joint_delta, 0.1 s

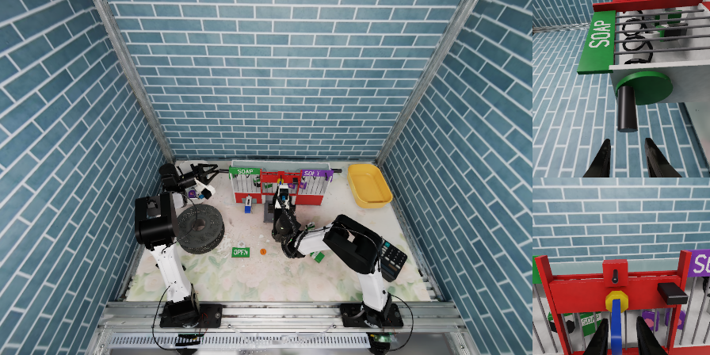R joints 53 119 56 75 56 -9, 399 -9 194, 99 -6 11, -6 -100 -1, 26. L joints 15 122 70 54 76 89, 497 264 202, 47 -88 1, 4 1 -100, 32. Camera -126 60 893, 64 -1 -77, 0 -100 1

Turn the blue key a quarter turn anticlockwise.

R501507503494491500499
